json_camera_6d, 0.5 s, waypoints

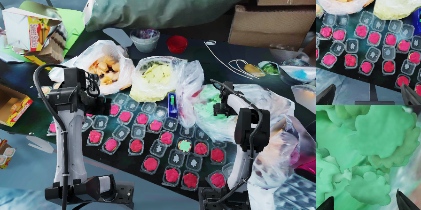R 384 49 1054, 27 35 90, 96 -4 -27, 80. L -239 8 728, 4 10 99, 100 7 -5, 92. Camera 975, 0 -55 -83
{"right": {"position": [0.384, 0.049, 1.054], "rotation": [0.058, -0.935, 0.350, 0.961, -0.042, -0.272], "gripper": 0.080}, "left": {"position": [-0.239, 0.008, 0.728], "rotation": [0.070, -0.993, 0.095, 0.997, 0.066, -0.046], "gripper": 0.092}}

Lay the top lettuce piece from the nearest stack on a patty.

{"right": {"position": [0.384, 0.052, 1.057], "rotation": [0.061, -0.933, 0.354, 0.961, -0.040, -0.273], "gripper": 0.075}, "left": {"position": [-0.239, 0.008, 0.728], "rotation": [0.070, -0.993, 0.094, 0.997, 0.066, -0.046], "gripper": 0.092}}
